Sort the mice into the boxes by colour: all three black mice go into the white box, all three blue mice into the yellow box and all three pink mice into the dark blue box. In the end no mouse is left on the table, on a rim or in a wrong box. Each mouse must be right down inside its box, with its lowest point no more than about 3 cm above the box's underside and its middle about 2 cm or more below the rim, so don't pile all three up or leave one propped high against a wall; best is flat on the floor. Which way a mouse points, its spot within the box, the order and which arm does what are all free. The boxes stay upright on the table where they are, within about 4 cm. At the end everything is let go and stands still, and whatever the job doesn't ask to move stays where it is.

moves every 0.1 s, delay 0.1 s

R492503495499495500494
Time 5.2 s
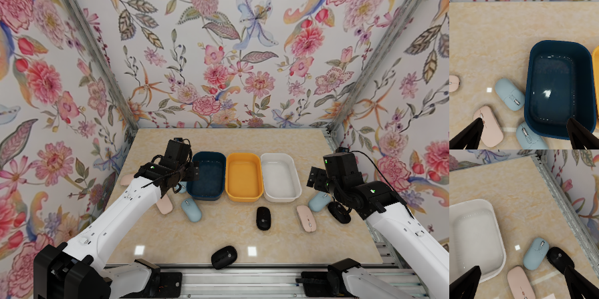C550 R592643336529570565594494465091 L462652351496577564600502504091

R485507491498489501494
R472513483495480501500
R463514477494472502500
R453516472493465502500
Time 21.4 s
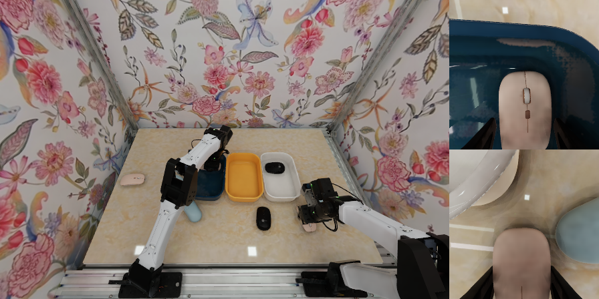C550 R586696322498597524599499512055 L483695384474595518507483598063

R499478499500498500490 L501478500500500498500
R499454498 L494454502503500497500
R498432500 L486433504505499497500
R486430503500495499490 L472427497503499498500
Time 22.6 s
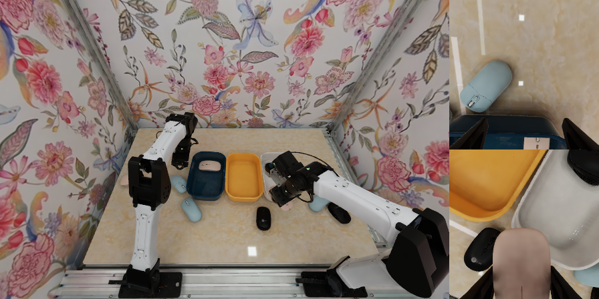C550 R549672335492597525582492557055 L445676375474597504497495600081

R427494538510472497490 L432490494505500499500
R425495536509471499490 L432489495505500499500
R423496534509470500490 L432490495505500500500
R424497531508469500490 L432500493502500500500
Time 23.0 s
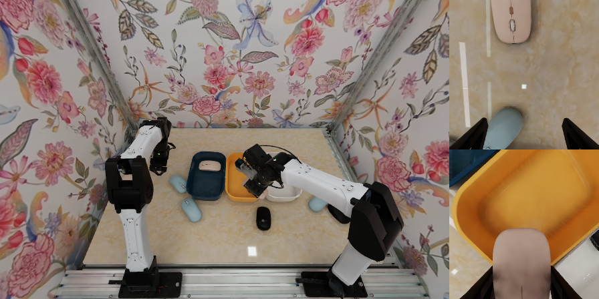C550 R525673346486595529561485578055 L423680371475597500492498600081

R426498528507468499490 L433508491499500500500
R427497528507468500490 L438504493500501501500
R430496528507469500490 L442503495500501501500
R435496526507470501490 L455504496
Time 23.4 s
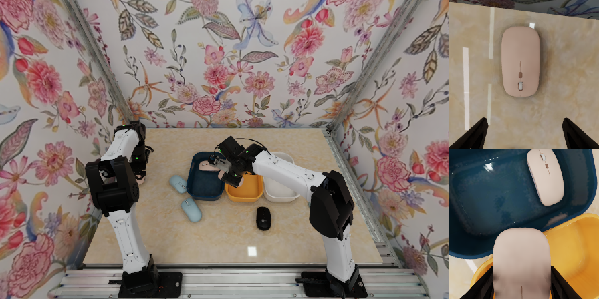C550 R501673358476592532535478591055 L402683367475597497488500599081

R438497524507471502490 L463503497500502501500
R452504516505476501490 L474498500501502502500
R464510510503481500490 L481496502501501502500
R483515501499488498490 L487494504
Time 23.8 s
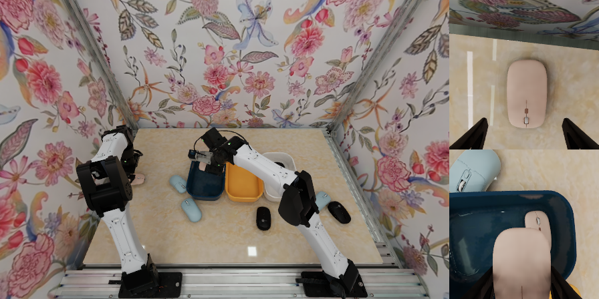C550 R483672368465587534514469594055 L394686365476597495489503599081

R494516497498494497490 L490493504
R500511494497497498490 L491492502
R499505495498498499490 L491492502
R499503495 L491492502
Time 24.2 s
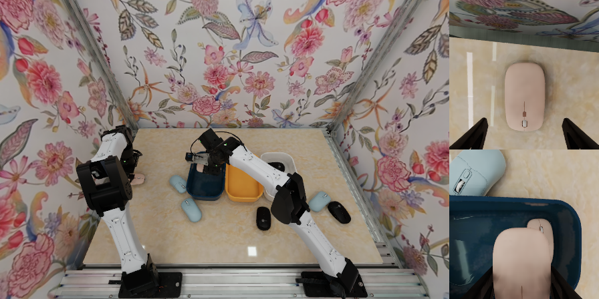C550 R482676369465588532509470595055 L393686365476597495489503599081

R498502496 L491492501
R498502496 L492493500
R498502496 L495495499
R498502496 L497495500
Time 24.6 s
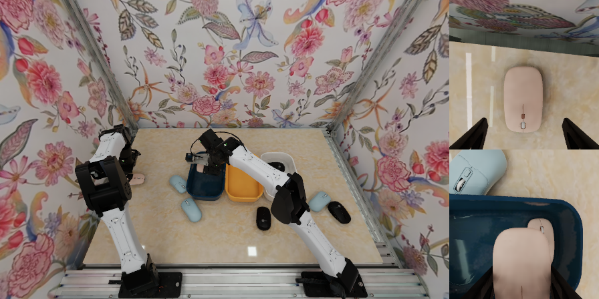C550 R482676369465588531509470595055 L392686366475597496489502599081

R498501497 L499496501
R498501498 L500496500
R498501499 L500497500
R498500499 L500498500
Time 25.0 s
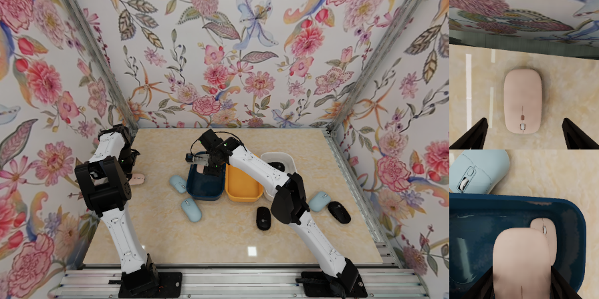C550 R482676368465589530508471595055 L391685366474597496489501599081

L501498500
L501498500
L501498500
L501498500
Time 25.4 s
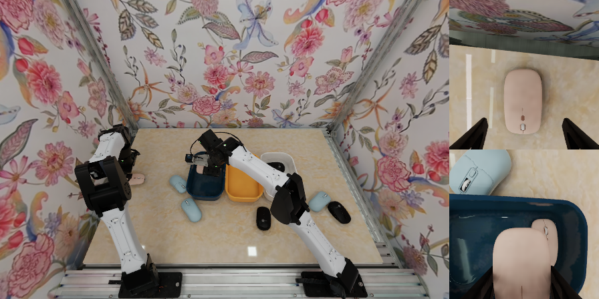C550 R482676367465589530508471595054 L391685366474597496489501599081

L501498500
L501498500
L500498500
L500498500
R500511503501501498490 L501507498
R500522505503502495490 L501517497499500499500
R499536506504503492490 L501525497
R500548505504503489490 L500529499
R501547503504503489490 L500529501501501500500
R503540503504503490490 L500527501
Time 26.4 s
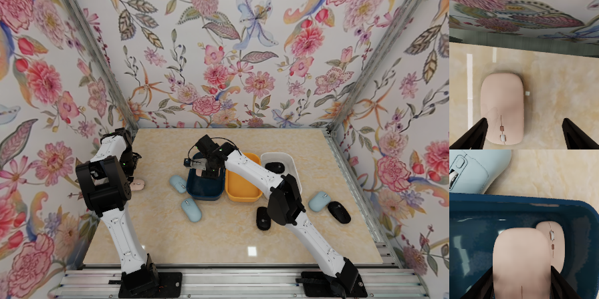C550 R480688368472590532506468595054 L392691364475597495489503599081

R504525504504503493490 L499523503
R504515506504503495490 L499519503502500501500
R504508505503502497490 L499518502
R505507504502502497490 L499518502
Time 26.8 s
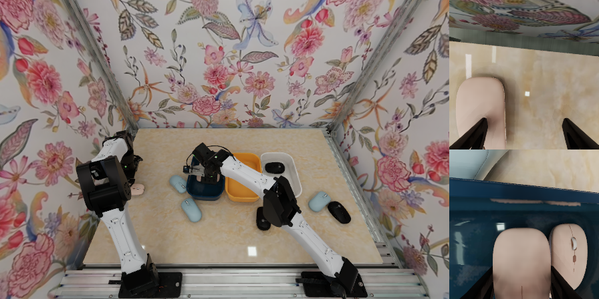C550 R480693368476591534505466594054 L392693364474596496489501599081

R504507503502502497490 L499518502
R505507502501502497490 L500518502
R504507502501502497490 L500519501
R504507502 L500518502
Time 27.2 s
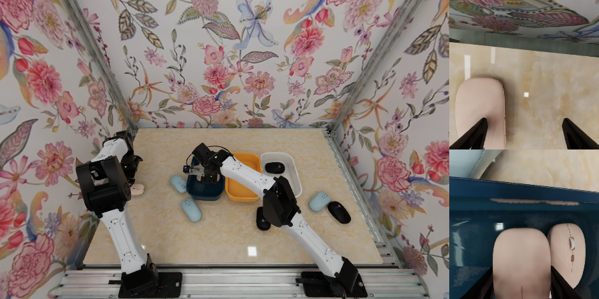C550 R480693368476591535506465594054 L392693364473596496489501599081

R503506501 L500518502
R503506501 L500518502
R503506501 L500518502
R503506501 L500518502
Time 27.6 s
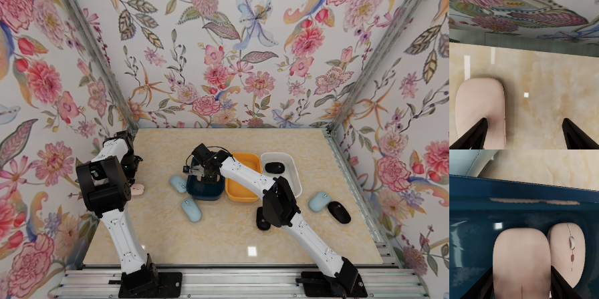C550 R480693368477591536506464593054 L392693364473596496490501599081

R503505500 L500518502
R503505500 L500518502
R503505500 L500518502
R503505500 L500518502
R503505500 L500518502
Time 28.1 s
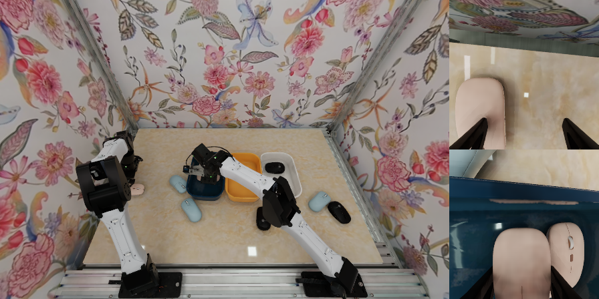C550 R480693369478590537506464593054 L392693364473596496490501599081

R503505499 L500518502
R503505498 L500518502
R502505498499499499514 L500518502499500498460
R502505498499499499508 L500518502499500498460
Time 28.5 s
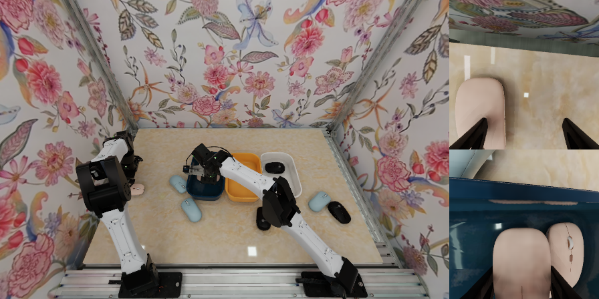C550 R480693369478590537506464593055 L391693364472596497490501599063

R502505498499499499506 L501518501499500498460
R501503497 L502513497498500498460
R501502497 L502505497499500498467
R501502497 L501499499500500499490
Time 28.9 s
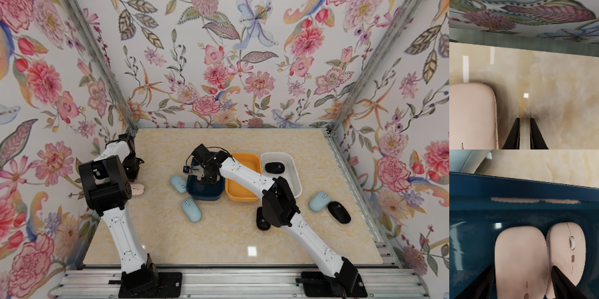C550 R480694369478590537506464593062 L391698365473596496490501599000

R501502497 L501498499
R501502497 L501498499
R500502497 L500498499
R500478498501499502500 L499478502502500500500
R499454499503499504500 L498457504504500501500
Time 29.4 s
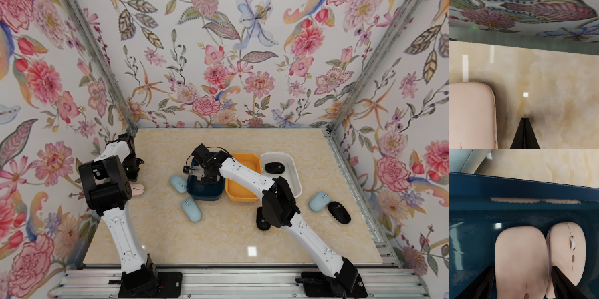C550 R480694369478590537506464593062 L392698365474596496489501599000

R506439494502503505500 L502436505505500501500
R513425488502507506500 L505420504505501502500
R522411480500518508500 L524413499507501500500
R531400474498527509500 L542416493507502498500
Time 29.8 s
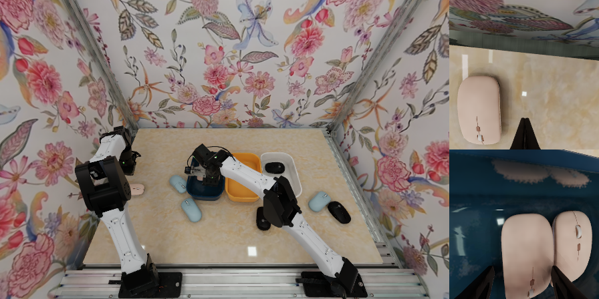C550 R486690365485593534511468594062 L391681367473596501489496599000

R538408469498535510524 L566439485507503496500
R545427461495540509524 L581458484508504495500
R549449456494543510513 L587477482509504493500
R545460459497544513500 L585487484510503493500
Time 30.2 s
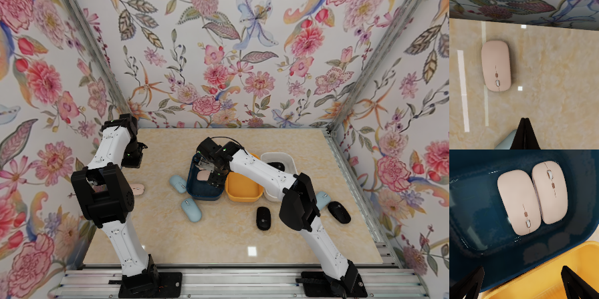C550 R500675355496595531544474586085 L414667362478597507496492600000

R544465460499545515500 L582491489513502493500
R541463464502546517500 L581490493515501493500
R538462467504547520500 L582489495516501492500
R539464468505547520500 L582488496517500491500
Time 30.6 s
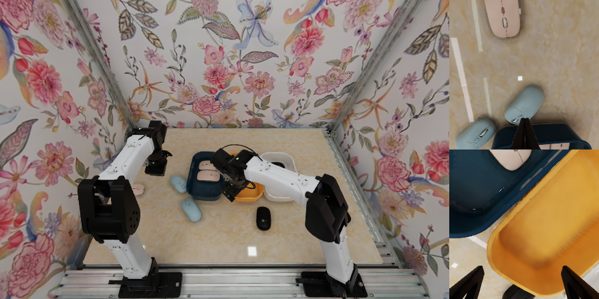C550 R516676342506597525574479564085 L437668356484598514502486599000

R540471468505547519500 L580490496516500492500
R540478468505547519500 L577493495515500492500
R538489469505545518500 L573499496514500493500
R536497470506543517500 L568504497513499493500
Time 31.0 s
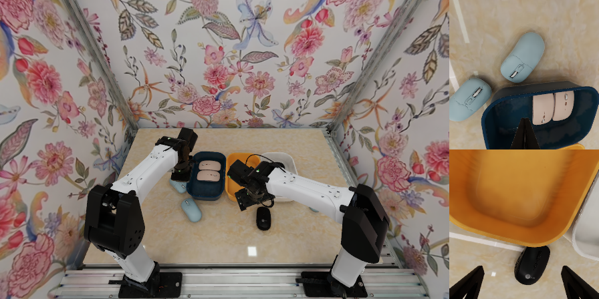C550 R535676327510597521597485521085 L466670352492597525508476597000

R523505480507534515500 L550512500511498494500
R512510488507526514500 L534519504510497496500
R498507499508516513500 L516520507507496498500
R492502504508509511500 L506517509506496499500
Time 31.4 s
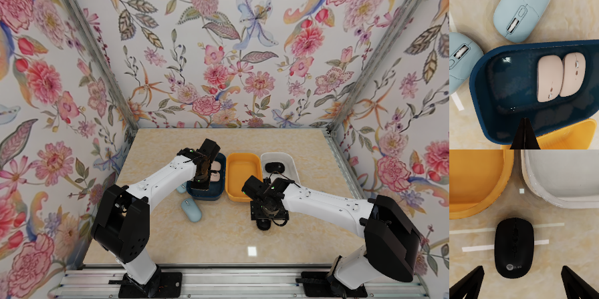C550 R545686318514597518599487492085 L479676349497595530508470595000

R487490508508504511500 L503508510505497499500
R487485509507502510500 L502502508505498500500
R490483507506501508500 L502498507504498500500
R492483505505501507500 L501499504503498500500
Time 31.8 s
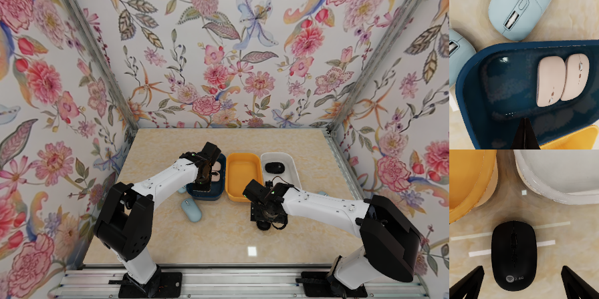C550 R544688319511597520599492488085 L480678351498595532507468595000

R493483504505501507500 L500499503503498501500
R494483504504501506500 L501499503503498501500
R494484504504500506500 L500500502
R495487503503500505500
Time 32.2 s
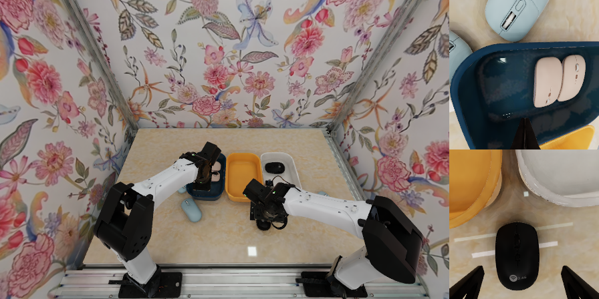C550 R543686320508597523599495487085 L480678352497594534505466594000

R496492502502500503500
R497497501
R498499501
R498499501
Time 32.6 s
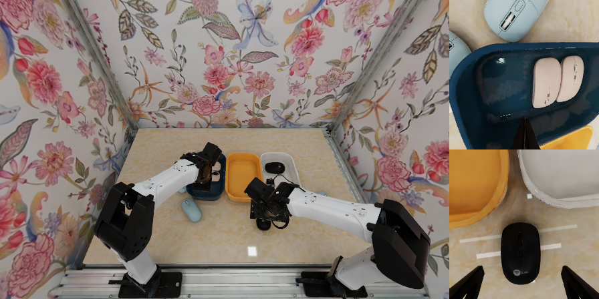C550 R543684320506597524599497487085 L480678352496594535505466594000

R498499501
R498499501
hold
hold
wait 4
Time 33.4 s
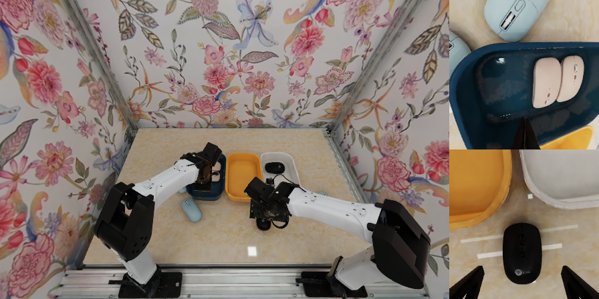C550 R542683320506597525599498487085 L480678352496594535505466594000

hold
R494513505501499502500 L495489502500500500540
R487526510503497503500 L491478504500500499540
R492536505501497501500 L477473504499499500540
R503544496497496497500 L467470504498500500540
R510538490495496495500 L449480497495499502535
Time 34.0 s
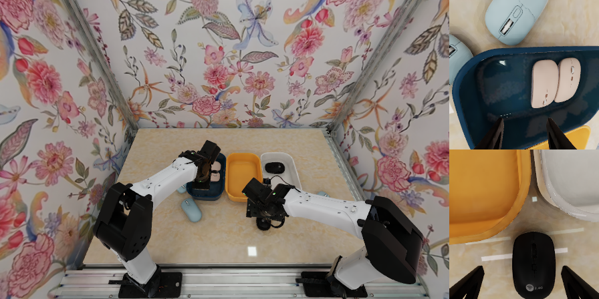C550 R540690322503596526599500488085 L475675353494594533504467594065

R511529489495497495500 L440490491491500503516
R509520492497497496460 L436498489490500504500
R508515493497498496460 L435504488489501504500
R507512494498498496460 L437512488488502504500
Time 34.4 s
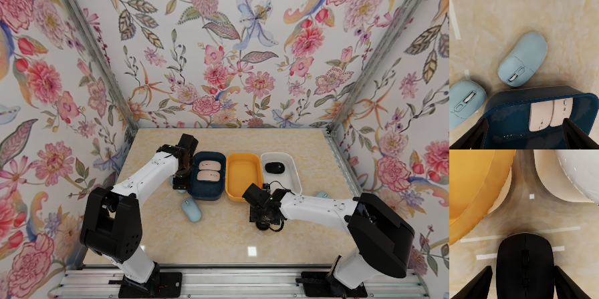C550 R541695321504597525599499489062 L457674353489596527500473596081

R507512494498498496460 L438516489487503503500
R507512494497498496460 L437513494488503504500
R507512494498498496460 L436511497489503505500
R507511494498498496490 L436510498490503505500
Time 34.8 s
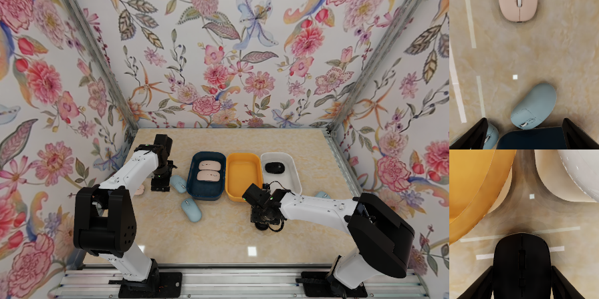C550 R541695321504597525599499489058 L435678351483597516498484599081

R507511494498499497490 L435506500491503505500
R505494497498499498490 L435506500492503505500
R504478499499500499490 L436507498491503505500
R508453504500504500490 L443507497492504505500
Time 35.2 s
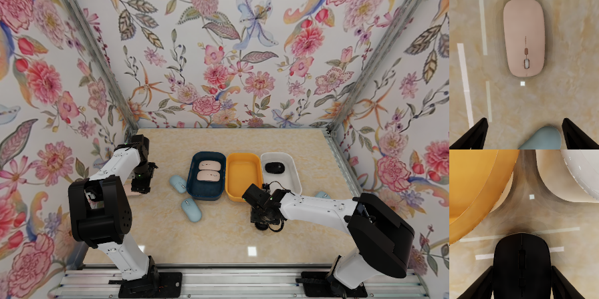C550 R541695321504597525599498490058 L415682350479598507496492600081

R510428509501509501490 L449506498493504505500
R513417521502518503490 L460504499494504504500
R521420527500526502490 L467502501495503503500
R533446531498537500490 L476500502497502503500
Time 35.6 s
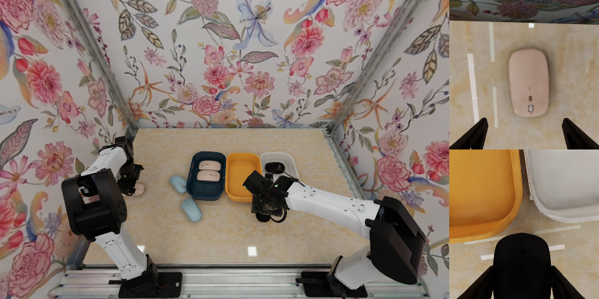C550 R541677326504596526598501482058 L400684350476597501498498600081

R540468532497544499490 L482499501498502502500
R540494537497549500490 L488499500
R538505543500552502490 L490498501
R535508547504552502490 L492498501
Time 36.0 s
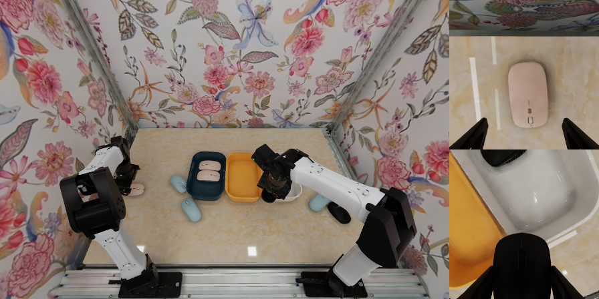C550 R552670341513597519578502438058 L397685350475597500500500600081

R532507549507553502490 L492498501
R530505547508552501490 L492499501
R530505545508551501490 L492498501
R528502537508545500490 L493499500
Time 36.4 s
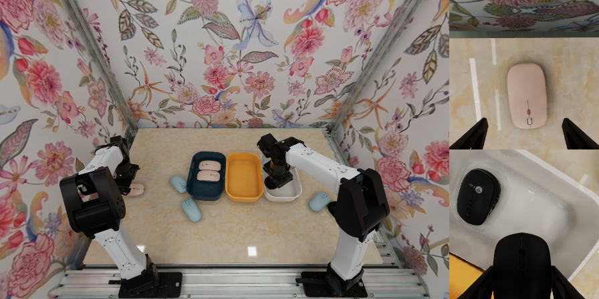C550 R560677356520597515539507408058 L396684351474597500500500600081

R525499530507539499490 L496499499
R519495519505529498490
R514491513504522498490
R512490505503514498490
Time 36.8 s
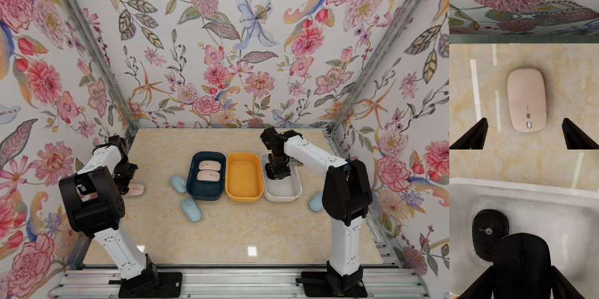C550 R564679365523596514509512401058 L395684350474597500500500600081

R511490501502509497490
R511490499501506497490
R511490499500505497490
R511490499500504497490
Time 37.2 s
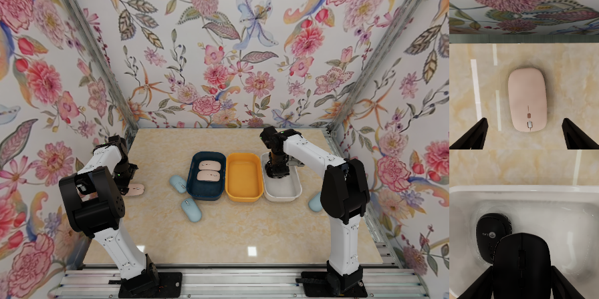C550 R564679365523596514504513401058 L395684350474597499500501600081

R510490499500504497490
R509492500500503498490
R506494500
R503496500
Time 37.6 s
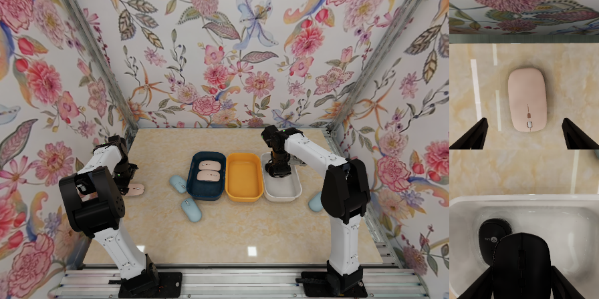C550 R567677365526596513501513401058 L395684350474597499500501600081

R501498500
hold
hold
hold
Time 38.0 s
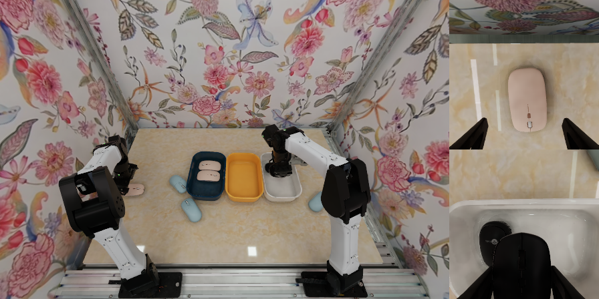C550 R567677365526596513501513401058 L395684350474597499500501600081

R496511510505500502490 L499510505503496501500
R492523519509500503490 L497520510506492502500
R495537513506499502490 L498529508504491501500
R499547504501500500490 L501536502501492500500
R501544498 L503532498499494500500
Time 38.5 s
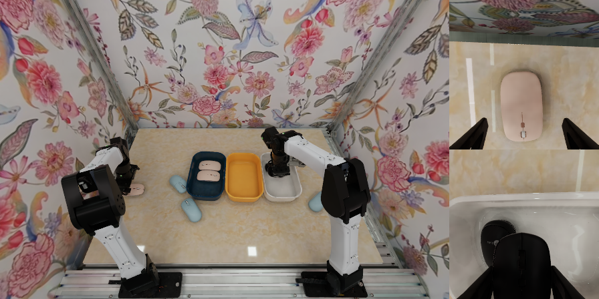C550 R567684367525595516500517401058 L394691352474596500494498600081

R502538497498500499490 L504526497499495500500
R502527496498499499490 L504519497499496500500
R502521497 L503515496
R502516496499500500514 L503511495499498500460
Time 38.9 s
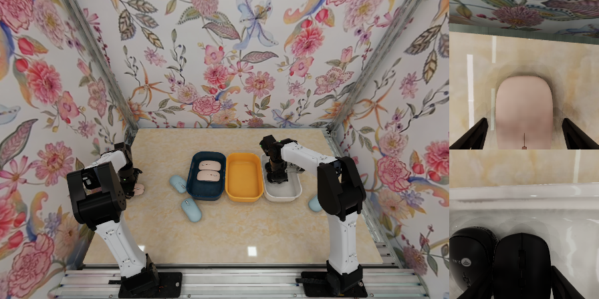C550 R567693366526596514501514401058 L394697351474597497490500600081

R502513496499500500507 L503508495499499500460
R502511497499500500506 L503506497499499500460
R502510497 L503506497499499500460
R501509497 L503506497499499500460
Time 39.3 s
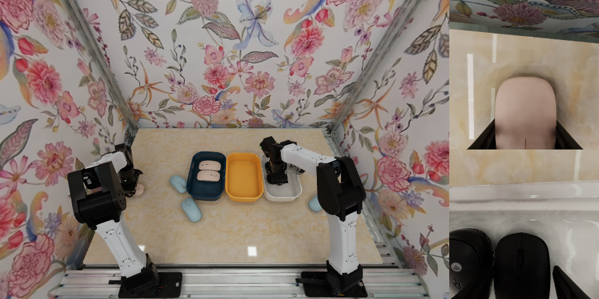C550 R567693365526596514500514401065 L394698351474597497490500600054

R501509496 L503506497499499500460
R501508497 L502505497
R499487501501499500500 L501485500502499501490
R498467504503499501500 L500465503504499502490
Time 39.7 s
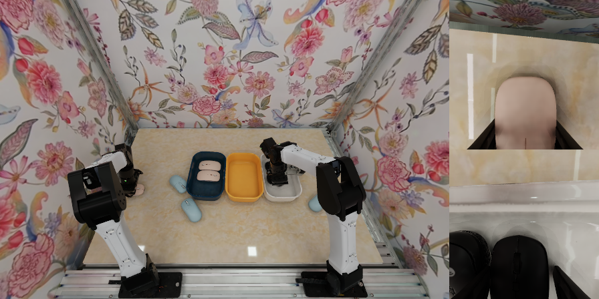C550 R568695365526596514500514401065 L394698351474597497490500599054

R500451501503497502500 L502443503504500502490
R503437499502495502500 L503421504504501502490
R514432485499490502500 L519413507506504502490
R524434473496485502500 L537419503504506502490
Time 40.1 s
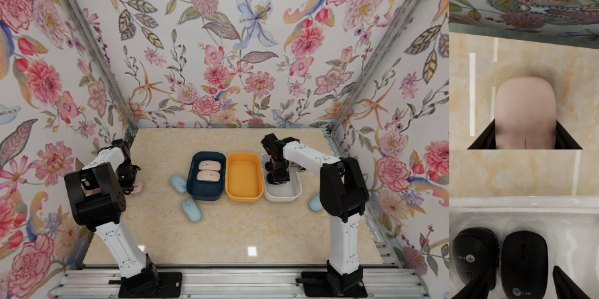C550 R569684365526595515503515401065 L394684353473596499489498599054

R535447463495480501500 L566447492500508500490
R541461459494475501500 L583470486497508498490
R543478457493472500518 L590483485497507498490
R542487460494469500518 L589486486498505499490
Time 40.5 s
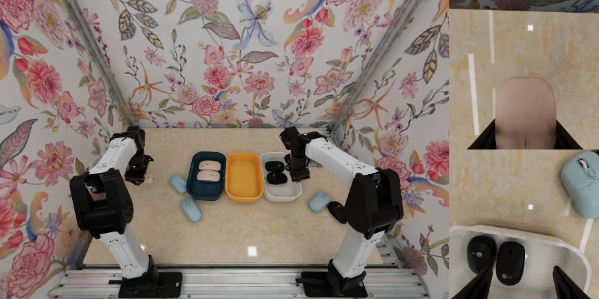C550 R582672356524596515517511402069 L415675353473596501499499600054

R541496462495468499510 L587487493500504499490
R540500467496467499500 L586489497501503499490
R535507475498469500500 L585489498501503499490
R530514481499472500500 L585490499501503498490
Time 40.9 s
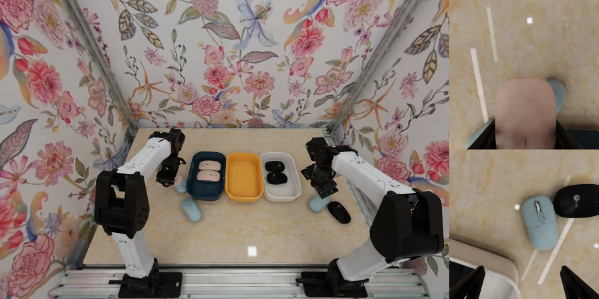C550 R600674339524597508542498409082 L449675352473596503511500599054

R518519491501477500500 L580492496499503498490
R508520500503482501500 L576492494499502498490
R501513509506488501500 L559497494498501498490
R498507513507492502500 L544503494498500499490
